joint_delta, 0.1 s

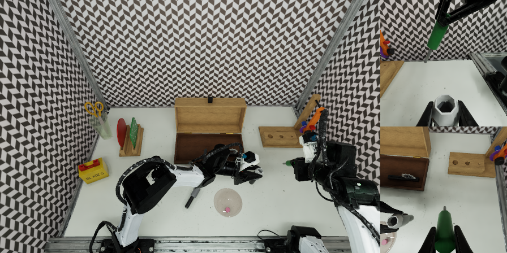R joints -7 44 57 -57 -8 -9, 231 -305 247, 70 7 -71, 10 -99 1, 22. L joints -54 116 65 38 38 9, 236 -191 162, -5 -98 -18, -100 5 -1, 31. Camera -119 57 879, 63 1 -77, 0 -100 -2

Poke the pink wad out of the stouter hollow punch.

R501493483523503510478 L559640642511682525469
